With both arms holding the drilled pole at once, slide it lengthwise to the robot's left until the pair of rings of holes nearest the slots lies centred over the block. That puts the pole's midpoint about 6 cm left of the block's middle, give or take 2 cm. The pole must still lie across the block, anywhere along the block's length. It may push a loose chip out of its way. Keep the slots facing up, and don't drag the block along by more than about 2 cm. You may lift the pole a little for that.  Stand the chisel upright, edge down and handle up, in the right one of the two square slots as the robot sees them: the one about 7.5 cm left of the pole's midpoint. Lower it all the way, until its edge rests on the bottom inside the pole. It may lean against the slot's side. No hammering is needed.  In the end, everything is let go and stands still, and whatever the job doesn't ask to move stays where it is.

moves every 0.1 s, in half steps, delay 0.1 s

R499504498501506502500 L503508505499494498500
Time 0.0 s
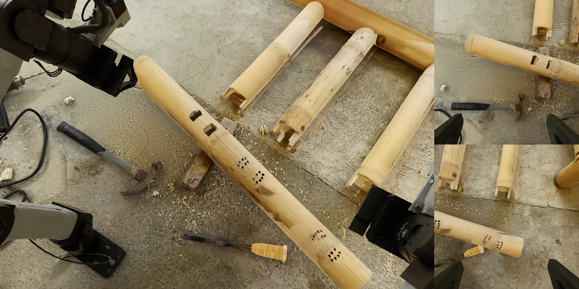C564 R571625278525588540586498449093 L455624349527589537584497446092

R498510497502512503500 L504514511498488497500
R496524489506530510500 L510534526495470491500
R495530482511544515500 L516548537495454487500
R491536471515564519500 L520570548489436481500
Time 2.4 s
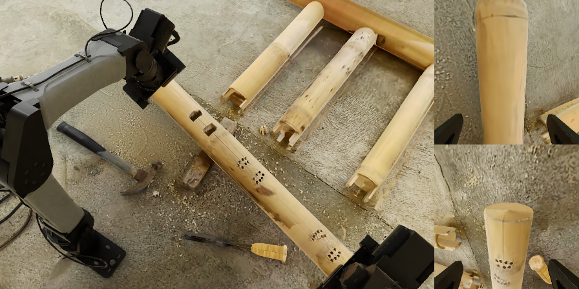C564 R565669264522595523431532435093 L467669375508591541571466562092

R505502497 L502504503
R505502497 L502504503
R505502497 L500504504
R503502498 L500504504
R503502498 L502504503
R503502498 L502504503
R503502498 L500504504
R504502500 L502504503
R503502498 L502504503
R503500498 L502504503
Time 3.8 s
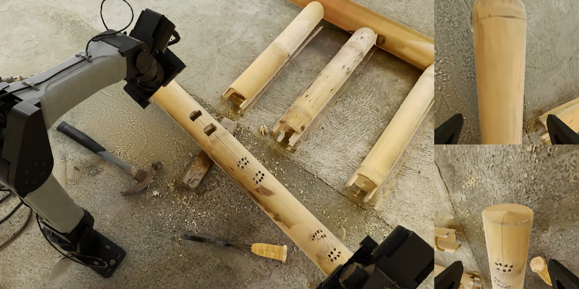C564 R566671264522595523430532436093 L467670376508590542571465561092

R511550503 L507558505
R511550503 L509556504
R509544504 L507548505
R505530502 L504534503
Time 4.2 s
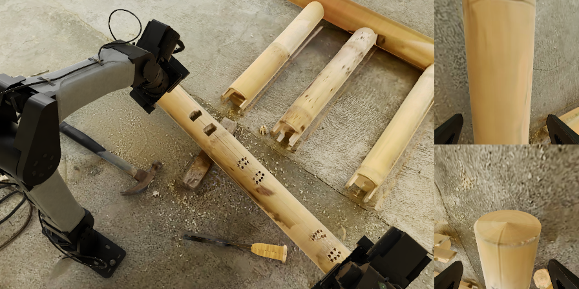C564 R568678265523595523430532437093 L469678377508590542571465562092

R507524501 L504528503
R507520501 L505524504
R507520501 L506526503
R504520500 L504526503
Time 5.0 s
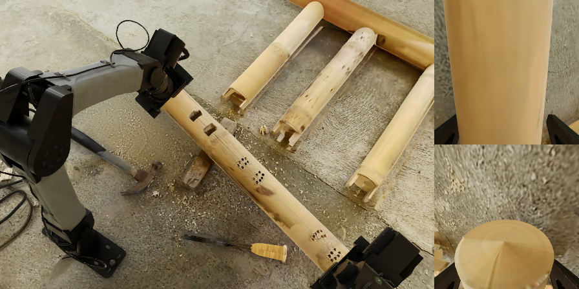C564 R569685266522595523429532437093 L470685379508591542571465562092

R504512500 L501516502
R503510498 L500514500
R503506498 L500510500
R503502498 L500508500
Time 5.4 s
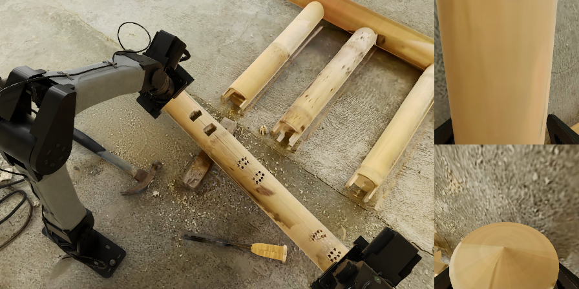C564 R569686267522595523429532437093 L470686379508591542571466562092

R503502498 L500508500
R503502498 L499506498
R503502498 L499504498
L500504500
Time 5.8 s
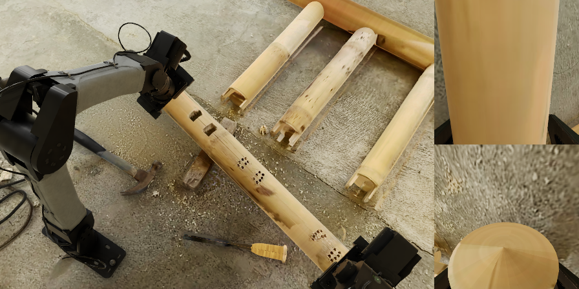C564 R569686267522595523429532437093 L470686379507591542571466562092

hold
hold
hold
hold
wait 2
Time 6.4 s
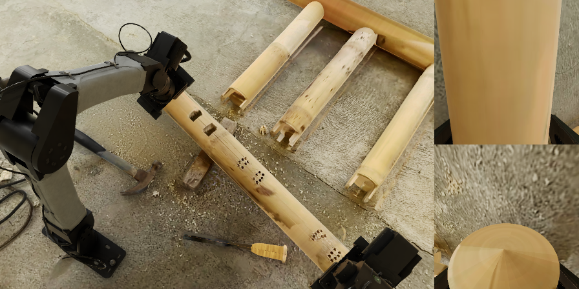C564 R569687267522595522429532437093 L470687379507591541571466562092

hold
hold
R500500500500500500460 L500500500500500500460
R500500500500500500460 L500500500500500500460
R500500500500500500460 L503498501502500499460
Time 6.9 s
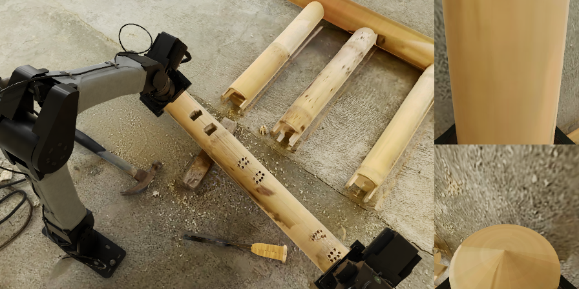C564 R569687266523595522429531437073 L470687379506591541571467562073

R500498500502500499460 L503498501502500499460
R500498500502500499460 L503498501502500499460
R500492500 L503492501
R500484500 L503484501
R500464504 L499464503
R499446510 L497446506
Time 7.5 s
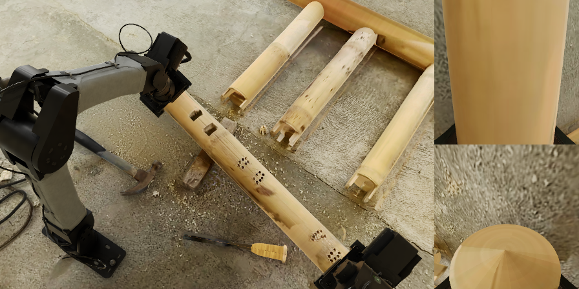C564 R569687266522595522429531437074 L470687379506591541571467562074

R493438536503498496490 L480442525503498498490
R491440565508496493490 L471436551508494493490
R488446596511494491490 L462436572513494490490
R486456606514494492490 L457444579514492492490
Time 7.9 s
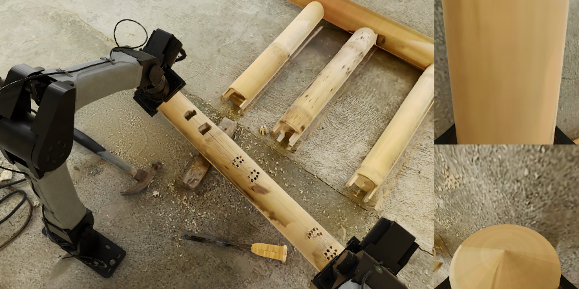C564 R566683268520597517429526434074 L465686379503593537571472565074

R486464593512496493490 L461454570512494493490
R484466594512496493490 L461456573513494495490
R482462602512494493490 L456454577515494494490
R485462600515494494490 L458450576515494494490
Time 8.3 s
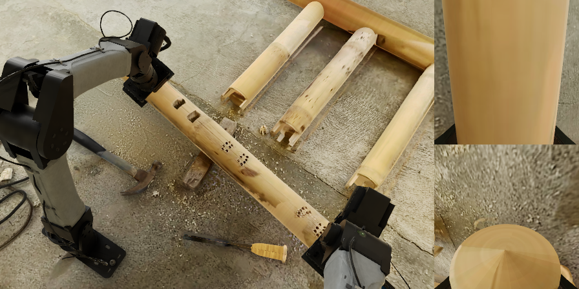C564 R563683280519597517432525431074 L457688386502593536568473568074

R483464601515494494490 L458450576517494493490
R483464597515494494490 L460450575518494495490
R482464595515494494490 L460450571516494496490
R488464573516498496490 L474448560516496496490
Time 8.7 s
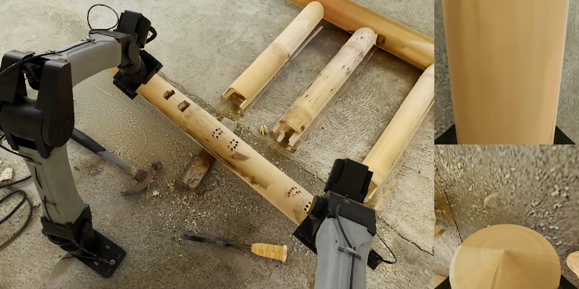C564 R559683291519597517435526428074 L449689393501594535565473571074

R492468564516498496490 L480452555516498496490
R492474559514498497490 L483458551516498496490
R491478562514498497490 L478462551516496496490
R494476551514498497490 L484460546516498496490
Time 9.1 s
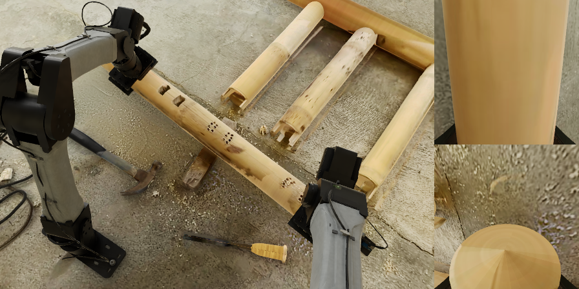C564 R558684296519596518437526427074 L446690396501593536563472572074

R498482540512500498490 L492468539515500498490
R498488533512500498490 L496474537515500498490
R498494533512500498490 L496480534512500498490
R497500527509502500490 L495486528511500499490
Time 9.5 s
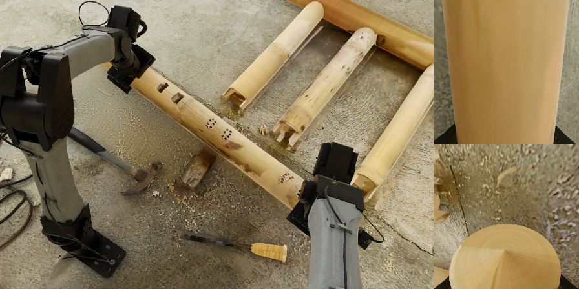C564 R558684299521596520438529427074 L445690398502593538562469572074

R493500520507502501490 L493486525510500501490
R495502519507502501490 L492490523510500501490
R494506517505502502490 L493494520508500502490
R493506516505502502490 L492496518505500502490
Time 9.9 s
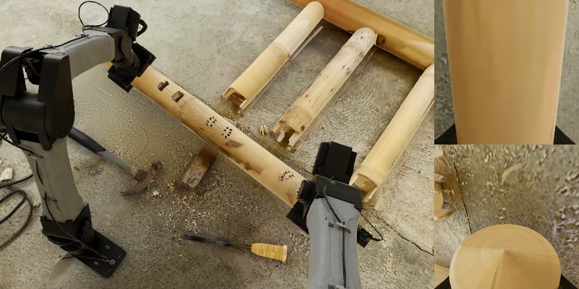C564 R558684300522595522438531428074 L445690399502592540562468572074

R493506513 L493498516
R492506511 L493498516
R492506511 L492498514
R492504511 L492498514
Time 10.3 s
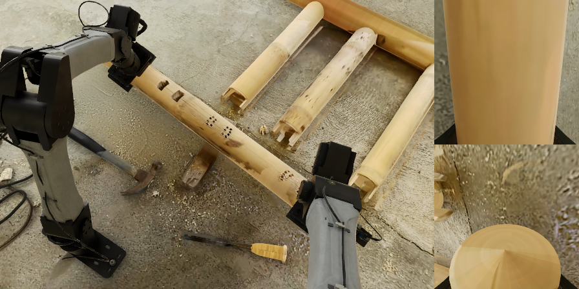C564 R558685301522595522438531428074 L445690400502592540562467571074

R492504511 L492498514
R492504511 L492498514
R492504511 L492498514
R492504511 L493498513
R494504510 L492498511
R495504507 L493498508
R494504506 L493498508
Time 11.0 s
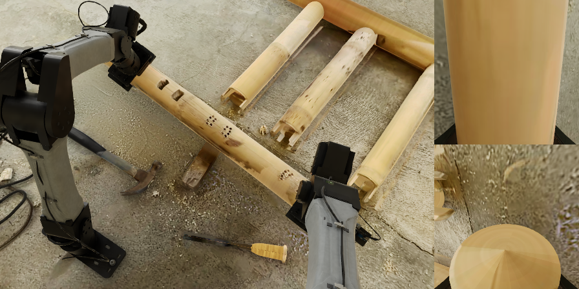C564 R558685301522595523438532428074 L445690400503591541562466571074

R494504506 L493498508
R495504507 L493498508
R495504507 L493498508
R494504506 L493498508
R494504506 L493498508
R494504506 L493498508
R494504506 L493498508
R494504506 L493498508
R494504506502500503520 L493498508504502503520
R494504506502500503520 L493498508504502503520
R494504506502500503517 L492498507502502503517
R492502498 L493496492
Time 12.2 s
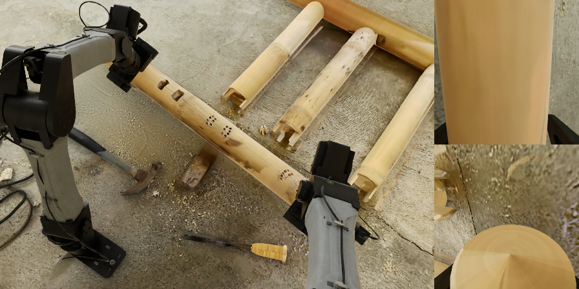C564 R558685303523594525437534430091 L445690402502590543562465570092

R492500498 L494492494
R492500498 L496492493
R491490496 L496480493
R488478495 L495470491
R486446492 L491438489
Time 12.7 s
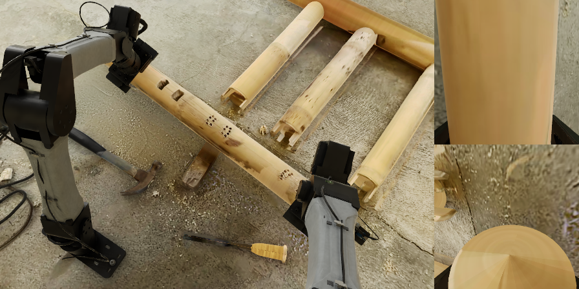C564 R558685302523594524437533430092 L445691402501591542563467570092

R485412494 L492402493
R484370504509494500500 L495364496505500493500
R483346507513494499500 L499332498508502486500
R487382510515494498500 L503356505513504486500
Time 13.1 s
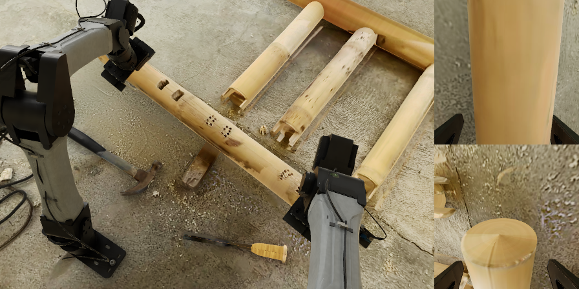C564 R556676298520596517436526428092 L443684399499594535563474573092

R479404500514490504500 L517362502510508476500
R468420479503484510500 L527372487498512471500
R456430470502474515500 L538368486495516462500
R448440469505466518500 L544372493494516457500
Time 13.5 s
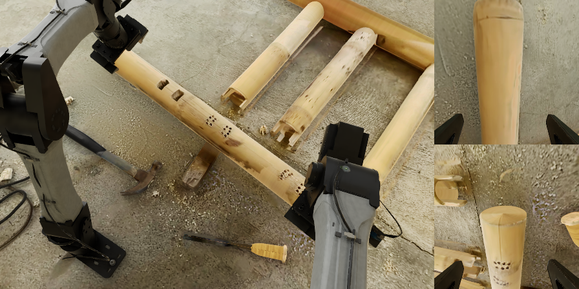C564 R553665296517597517436524427092 L444666399507594534562469572092

R453456474505468518500 L541410491493516463500
R449470467503462521494 L542430490488516463500
R444482458500458525494 L544430484486518462500
R438496450498452529489 L539436487490514466500
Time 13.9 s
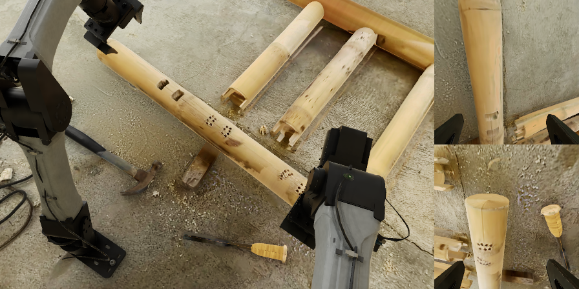C564 R547661291506598518444518419088 L447652399522593528561465570092

R436512444494450531492 L532444491499512473500
R438526448494450533486 L524460486498508480500
R442532450494450533489 L519470485497506483500
R449538458496456530488 L513478486498504488500
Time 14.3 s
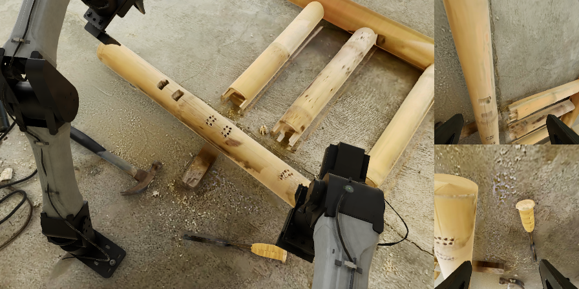C564 R539666284489599510460505409071 L451646399532592525561460569092

R458540466500462525493 L510480485499504489500
R467532475502470520500 L507482484497502490500
R476526486504478516500 L507482484497502490500
R482522492504484511500 L507482484497502490500
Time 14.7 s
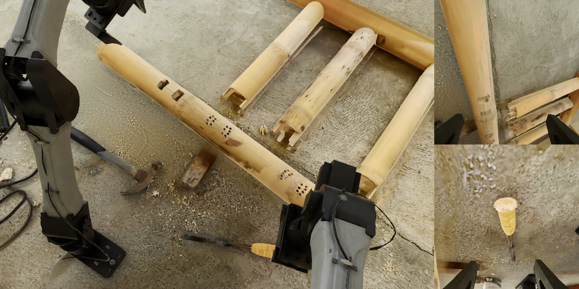C564 R534674278477597504473497404063 L451646399533591524561459568092

R486520492503488510500 L507482484498502492500
R488518491502490508500 L507480484498502492500
R489514492502492508500 L507480484498502492500
R490510494502492508500 L507480484498502492500
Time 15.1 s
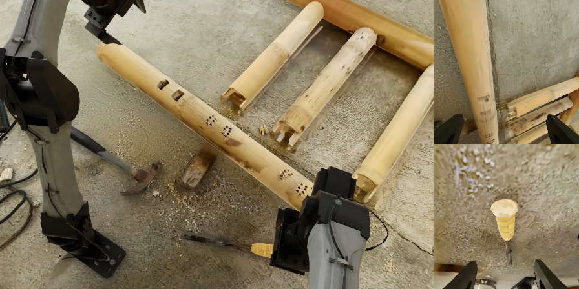C564 R533678277475597504477498403063 L451646399534591524561459568092

R491508496502492508500 L507482484498502492500
R491510496501494506500 L507484484498502492500
R493506495501494506500 L506484483498502492500
R492504493501494506500 L506484483498502492500
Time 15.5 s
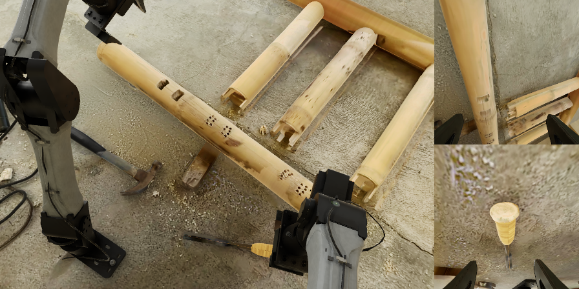C564 R533681277474597504478498403063 L451646399534591524561459568092

R491502496501494506500 L506484483498502492500
R491500496501494506500 L506484483498502492500
R491496496501494506500 L506484483498502492500
R493494495503494505500 L506484483498502492500
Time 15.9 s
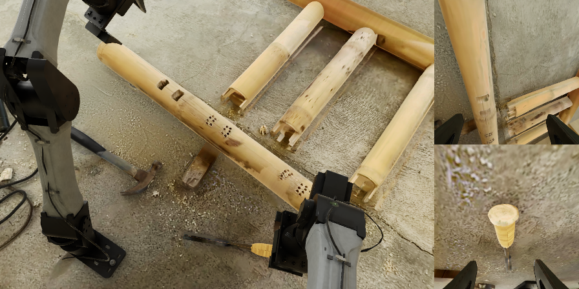C564 R533682277474597503478497403063 L451645399534591524561459568092

R493494495503494505500 L506486485
R491494496503494505500 L503486489
R492494498503494505500 L501486490
R492494498503494505500 L500486491
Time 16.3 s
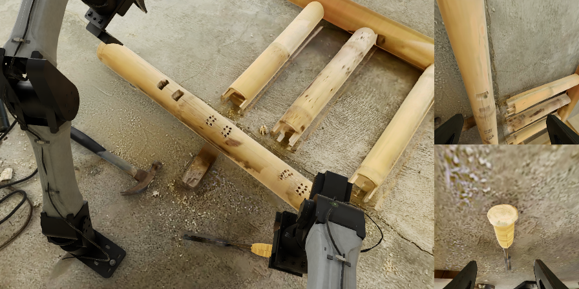C564 R533682277474597503478497403063 L452645399537590523560458568092

R492494498503494505500 L500486491
R492494498503494505500 L500486491
R494494497503494505500 L501486493
R494494497503496505500 L501486493
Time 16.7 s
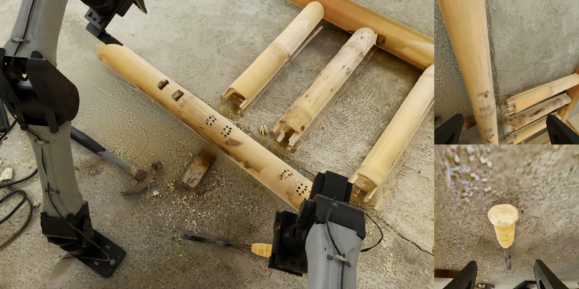C564 R533682277474596503478497402063 L452645398537590522560458568092

R495494496 L501486493
R495494496 L501486493
R496494497 L501486493
R498494497 L501486493
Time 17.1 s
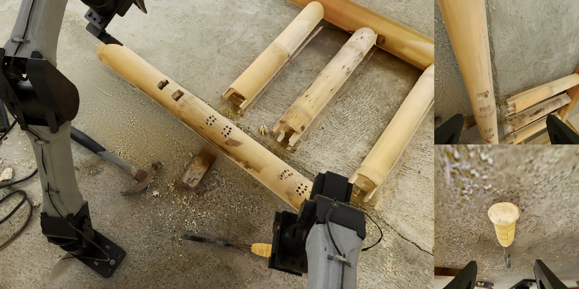C564 R532682277473596504479498402063 L452645398537590522560458568092

R498494497 L501486493
R498494497 L501486493
R498494497 L501486493
R498494497 L500486496
R497494499 L500486496
R497496499 L500486496
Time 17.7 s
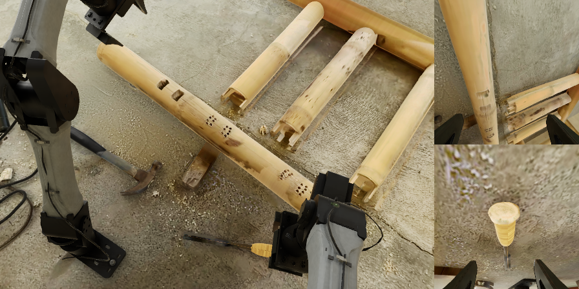C564 R532682277472596504480498402063 L452645398537590522560459569092

R499496498 L500486496
R499496498 L500486496
R499496498 L500486496
R499496498 L500488496
R499496498 L498490497
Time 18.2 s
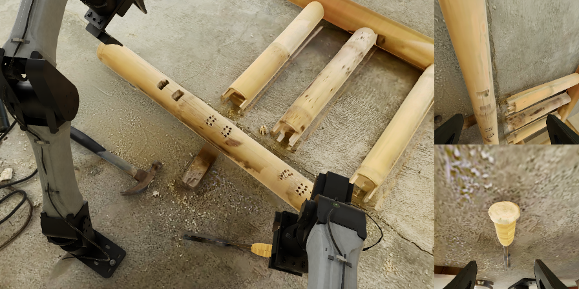C564 R532682277472596504480498402063 L452645398537590522560458568092

L499496498
hold
L500504500
L500504500
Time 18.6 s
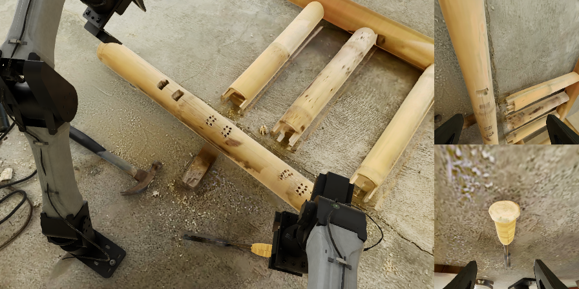C564 R532681277472596505480499402063 L452643397537590523560457568092

L500504500
L500504500
L500504500
L500504500
hold
L500504500
R500506500
R498510501500498500500
R498524501500496500500
R497536502
R497544504500494500500
R497546502
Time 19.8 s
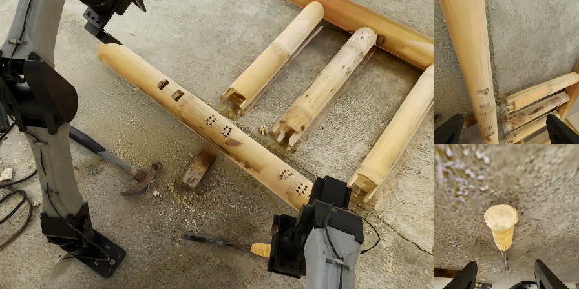C564 R532685276472596505481499402063 L452643397537590523560458568092

R497544502496496500500
R497536499
R498530501
R498528501
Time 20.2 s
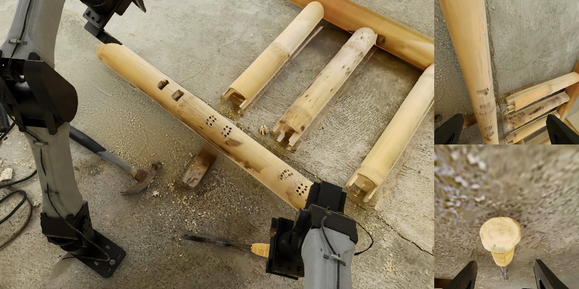C564 R532690276472596505481499402063 L452643397537590523560458568092

R498528501
R498528501
R498522501
R498520501
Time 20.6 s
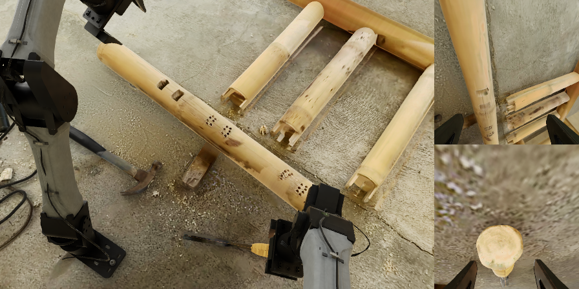C564 R532693276472596504481499402063 L452643397537590523560458568092

R498520501
R498518501
R498516501
R499514503
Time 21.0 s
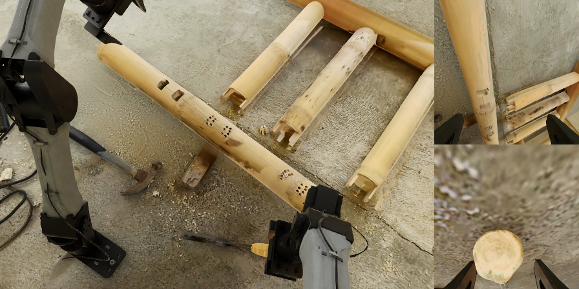C564 R532694276472596504481499402063 L452643397537590523560458568092

R499512503
R499512503
R499512503
R498512501
R498510501
R498510501
R499510503
R499510503
R499510503
R499510503
R499510503
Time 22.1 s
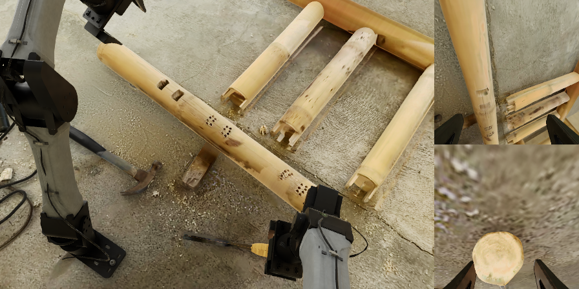C564 R532695276472596504481499402063 L452643397537590523560458568092

R499508503
R498504501
hold
hold
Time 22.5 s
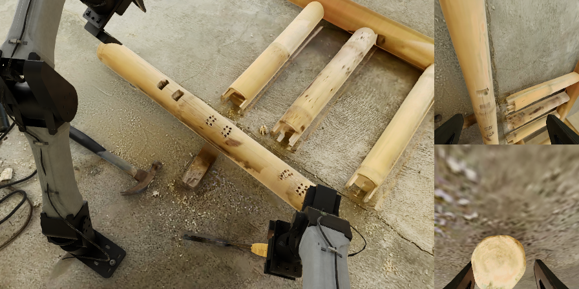C564 R531696276471596503482498402063 L452643397537590523560458568092

hold
R501502502500498500460
R501502502500500500460
R501500502500500500460
R499500498498500501471
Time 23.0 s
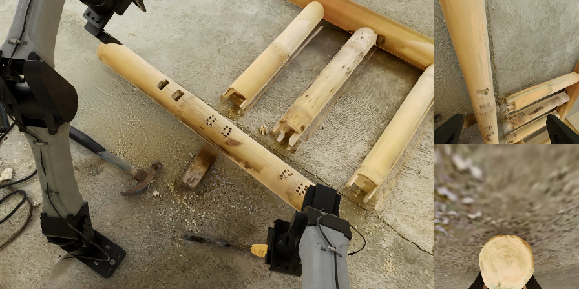C564 R531696277471596504482499402029 L452643397537590523560458568092

R499500498498500501472
R499500498498500501472
R501490497
R502480499
R501450502
R506420510
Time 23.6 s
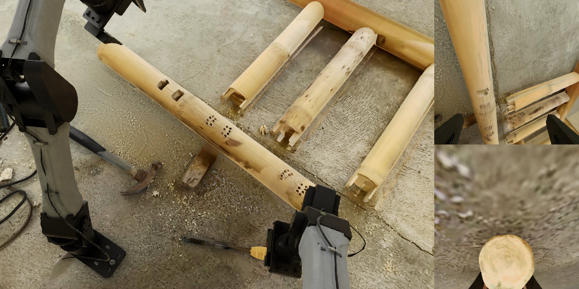C564 R531695275470595500483495402030 L452643397537590523560458568092

R512386525513500495490
R513366532517500493490
R513370543523494492490
R512382553526486490490
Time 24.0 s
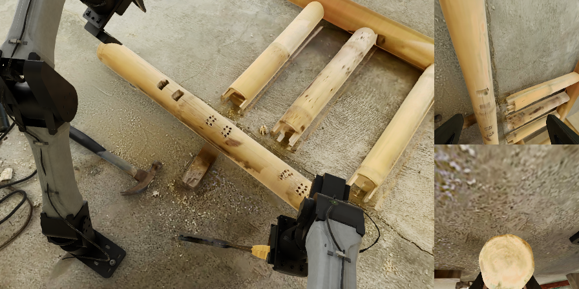C564 R531680275469595498483493402030 L452643397537590523560458568092

R506404577537470488490
R503420595545458486490
R498436614552446482490
R494448627555438480490
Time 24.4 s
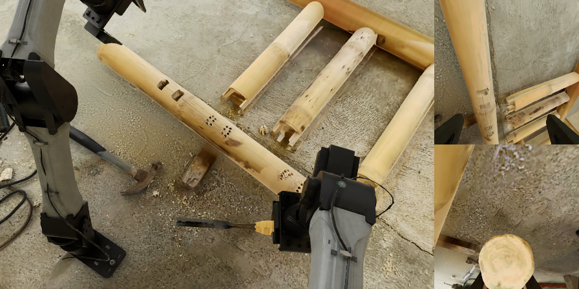C564 R531666287474596511498510401030 L452643397537590523560458568092

R487448631556434478490
R481442630558432477490
R473434628559430474490
R465428625559430474490
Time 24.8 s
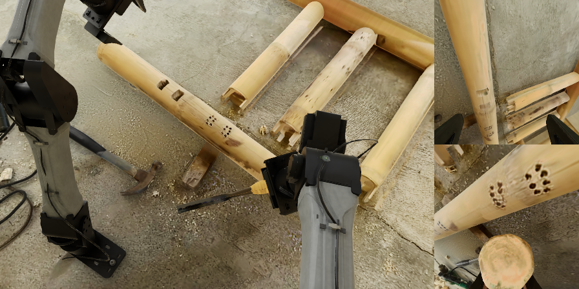C564 R529661308477593530533536413030 L452643397537590523560458568092

R457422623560430473490
R450416622562432472490
R441410616563432469490
R435406612563434469490
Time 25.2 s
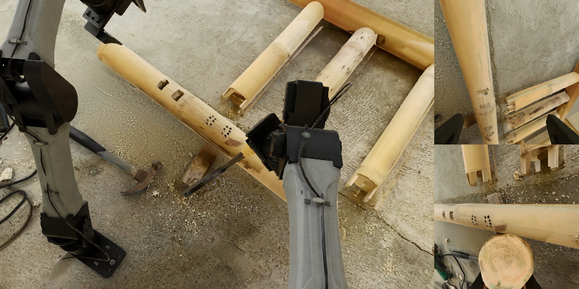C564 R523654328477584549565551444030 L452643397537590523560458568092

R428402605565436468490
R425398600566438467490
R419394589565440465490
R415388585567440464490
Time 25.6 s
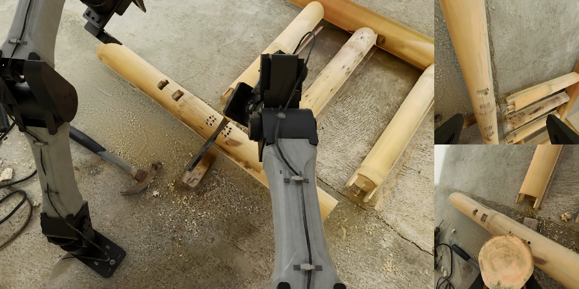C564 R512643346471570565585550485030 L452643397537590523560458568092

R410384576569444463490
R407380571573446463490
R404380558573450463490
R402382550573452463490
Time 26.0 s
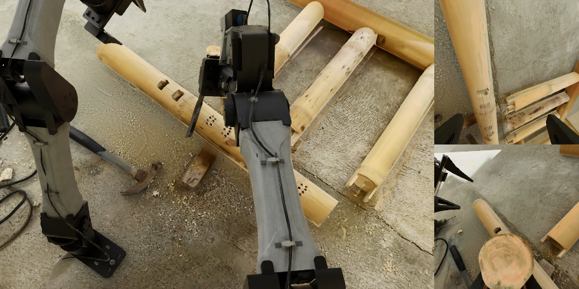C564 R497630360462552576592531525029 L452643397537590523560458568092

R410404539564458466490
R417426533557462470490
R439458525543472478490
R453482519531478485490
